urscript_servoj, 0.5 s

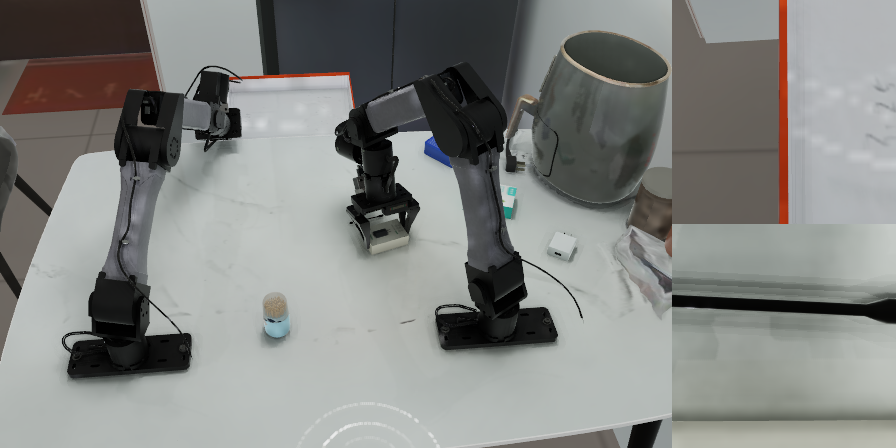R joints 32 111 73 -65 -3 14, 235 -150 17, -24 -8 -97, 30 -95 0, 78. L joints -14 144 107 -3 -8 -9, 637 179 15, 77 -4 -64, -4 -100 2, 3. Camera -735 3 967, 73 -4 -68, -8 -100 -2
servoj([0.5530, 1.9405, 1.2694, -1.1356, -0.0470, 0.2429]) # right
rq_move(38) # right
servoj([-0.2416, 2.5060, 1.8715, -0.0606, -0.1443, -0.1615]) # left
rq_move(247) # left

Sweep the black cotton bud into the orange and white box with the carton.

servoj([0.5750, 1.7492, 1.1748, -1.0374, -0.0143, 0.2696]) # right
rq_move(45) # right
rq_move(253) # left
